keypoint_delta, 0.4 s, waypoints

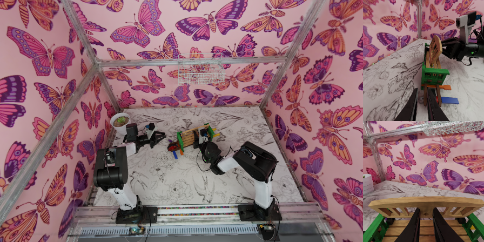R 78 735 526, -33 -3 94, 94 -1 33, 24. L -118 743 506, 90 20 38, 39 -2 -92, 19. Camera 887, -1 77 64, 100 2 0

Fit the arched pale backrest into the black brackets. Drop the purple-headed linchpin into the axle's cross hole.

R499500501523495509479496493 L499496501500500499501499499
